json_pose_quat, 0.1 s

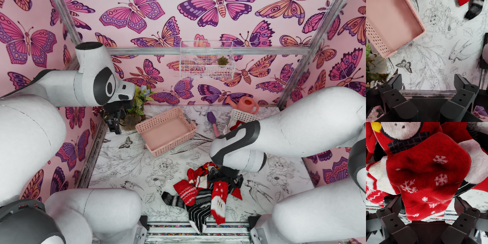R 160 -99 74, -37 24 -90, -16 -97 -19, 85. L 332 316 316, -1 0 -100, -100 -2 1, 85. Camera -136 61 890, 64 1 -77, 1 -100 0
{"right": {"position": [0.160, -0.099, 0.074], "rotation": [0.111, -0.972, 0.061, 0.196], "gripper": 0.085}, "left": {"position": [0.332, 0.316, 0.316], "rotation": [0.001, 0.716, -0.698, -0.003], "gripper": 0.085}}

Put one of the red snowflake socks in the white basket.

{"right": {"position": [0.161, -0.099, 0.077], "rotation": [0.112, -0.972, 0.064, 0.195], "gripper": 0.045}}
